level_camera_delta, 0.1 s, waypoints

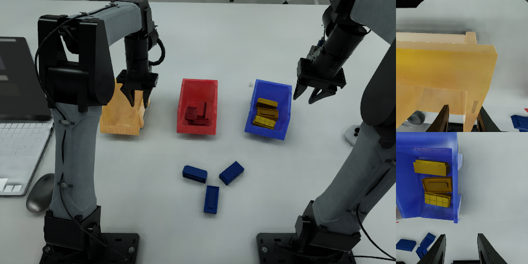R 277 429 418, -11 99 0, 97 10 -24, 40. L -173 500 460, -11 95 -29, 99 9 -7, 36. Camera 567, 0 81 58, 100 0 0

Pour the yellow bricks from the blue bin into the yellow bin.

R494515521500504502499 L502480509510502501501
